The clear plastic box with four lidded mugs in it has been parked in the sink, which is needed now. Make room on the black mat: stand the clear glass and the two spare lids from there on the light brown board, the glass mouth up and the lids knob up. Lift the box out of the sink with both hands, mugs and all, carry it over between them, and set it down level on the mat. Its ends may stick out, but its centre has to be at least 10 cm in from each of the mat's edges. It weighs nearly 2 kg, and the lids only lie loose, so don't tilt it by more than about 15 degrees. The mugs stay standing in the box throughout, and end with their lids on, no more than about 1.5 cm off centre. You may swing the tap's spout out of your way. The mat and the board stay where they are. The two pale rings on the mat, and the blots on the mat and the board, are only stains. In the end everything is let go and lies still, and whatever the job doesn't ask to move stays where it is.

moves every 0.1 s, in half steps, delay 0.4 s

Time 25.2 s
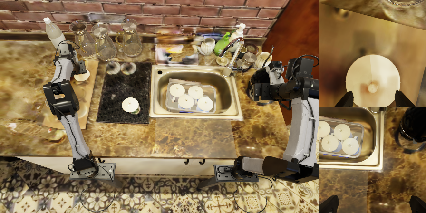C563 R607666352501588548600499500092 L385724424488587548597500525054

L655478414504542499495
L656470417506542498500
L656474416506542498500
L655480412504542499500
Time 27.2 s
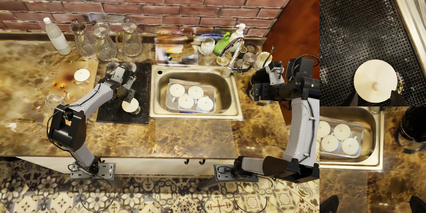C563 R607666352501588548600499500092 L461718377517591538592499460043

L498502499
L498502501
hold
hold
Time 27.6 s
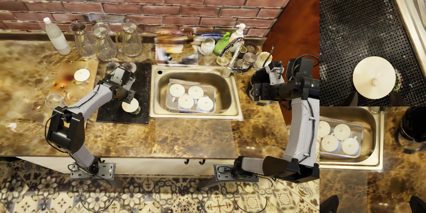C563 R607666352501588548600499500092 L461718376517591538592499460043

L502516499
L504530499
L504548501
L509554510
L511556518505500497500
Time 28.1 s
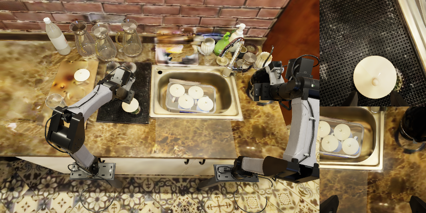C563 R607666352501588548600499500092 L460719376516591537592500460043

L512558522505500497500
L510550524
L509542520
L509526520506500498487
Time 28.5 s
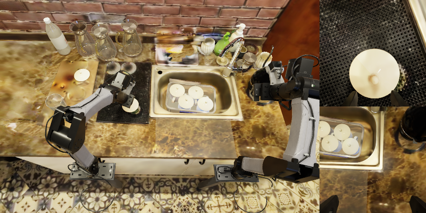C563 R607666352501588548600499500092 L460725373515592535592500460043

L509518518504500499487
L508516516502500499493
L506518513
L506518513
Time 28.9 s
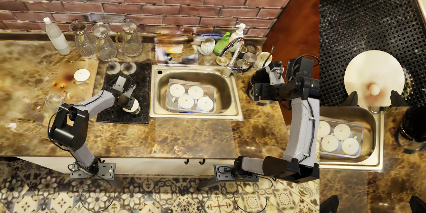C563 R607666352501588548600499500092 L460730373516592536592500460040

L506516513
L505512511502500499470
L504504509502500499470
L504500507502500499489
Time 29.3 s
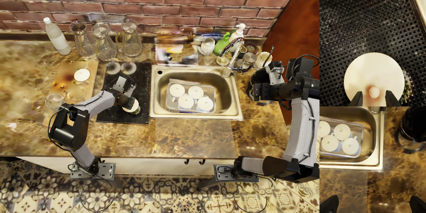C563 R607666352501588548600499500092 L460731374516591537592500460030

L501500504500500500489
L501500504502500499489
L501478504
L501458504
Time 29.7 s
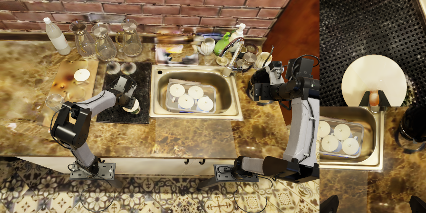C563 R607666352501588548600499500092 L461733375516591537592500460011

L501444504
L501430502
L499442498
L496454493
L496462491
L498460494
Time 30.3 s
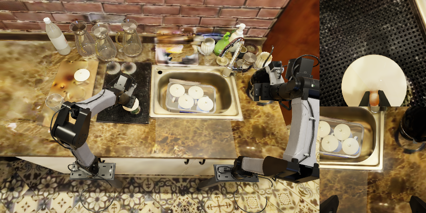C563 R607666352501588548600499500092 L461730376516591537592500460011

L499460498
L500458500
L501462502505500497490
L501474502
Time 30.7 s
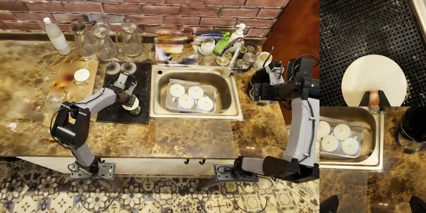C563 R607666352501588548600499500092 L461729376515592536592500460011

L500492500
L499504496
L499506498
L500504500
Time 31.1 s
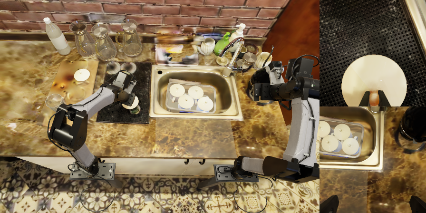C563 R607666352501588548600499500092 L461724376516591538592500460011

L500504500
L500504500
hold
hold
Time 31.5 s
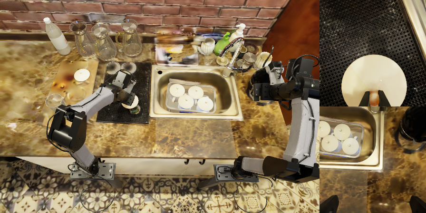C563 R607666352501588548600499500092 L461723376516591538592500460011

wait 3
L481504505500496500490
L459504511500490500490
L424504518500482500490
L396504523500474500490
L369502528500468500490
L352502529500466500490
L342502529500464500490
L339502534500464500490
L341502540499464498490
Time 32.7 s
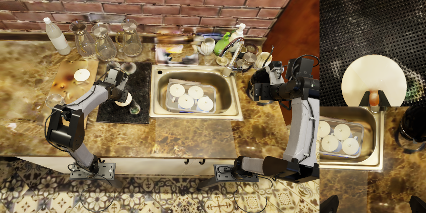C563 R607666352501588548600499500092 L448723380511591540596500473011

L340502546499464498490
L348510542498466499490
L358514535495468497490
L383516529493472498490
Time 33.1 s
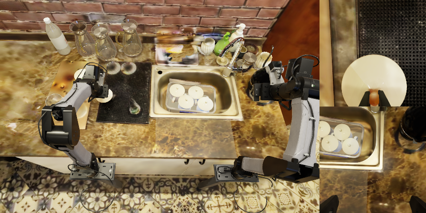C563 R607666352501588548600499500092 L417722386499591542600501501011

L400516522493474498490
L427532513493480498490
L444548508493484498490
L469568502493490498490
